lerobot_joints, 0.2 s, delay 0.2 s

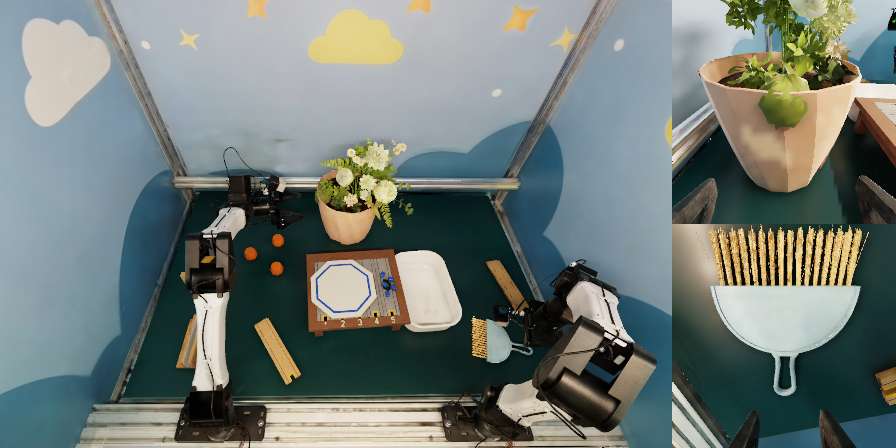R joints -38 83 55 -62 -1 -113, 184 -449 78, 0 1 -100, 96 -26 0, 42. L joints 3 148 119 -8 82 35, 572 162 141, 16 -98 -9, -99 -16 2, 92. Camera -125 58 890, 64 -1 -77, 0 -100 2
{"right_j1.pos": -38.1, "right_j2.pos": 83.0, "right_j3.pos": 54.9, "right_j4.pos": -61.8, "right_j5.pos": -0.9, "right_j6.pos": -113.0, "right_grip.pos": 46, "left_j1.pos": 2.8, "left_j2.pos": 147.6, "left_j3.pos": 119.0, "left_j4.pos": -7.7, "left_j5.pos": 81.6, "left_j6.pos": 35.1, "left_grip.pos": 100}

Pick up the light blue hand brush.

{"right_j1.pos": -38.4, "right_j2.pos": 83.4, "right_j3.pos": 54.1, "right_j4.pos": -61.0, "right_j5.pos": -0.4, "right_j6.pos": -113.6, "right_grip.pos": 47, "left_j1.pos": 2.8, "left_j2.pos": 147.6, "left_j3.pos": 119.0, "left_j4.pos": -7.7, "left_j5.pos": 81.6, "left_j6.pos": 35.1, "left_grip.pos": 100}
